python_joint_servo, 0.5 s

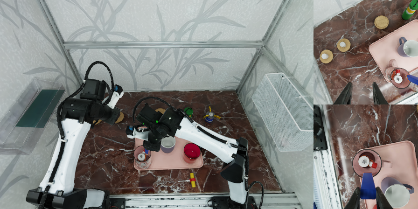R joints 61 114 120 -74 -7 -19, 207 96 220, 7 36 -93, 99 -17 0, 21. L joints -8 79 100 -77 5 17, 304 236 325, 53 -18 -83, -45 -89 -9, 32. Camera -116 57 889, 64 -1 -77, -1 -100 0
right.servo_j([1.058, 1.996, 2.094, -1.297, -0.114, -0.338])
right.gripper.move(0.021)
left.servo_j([-0.146, 1.371, 1.753, -1.344, 0.082, 0.289])
left.gripper.move(0.032)

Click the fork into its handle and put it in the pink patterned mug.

right.servo_j([1.056, 1.957, 1.966, -1.191, -0.126, -0.345])
right.gripper.move(0.000)
left.servo_j([-0.146, 1.373, 1.753, -1.344, 0.082, 0.292])
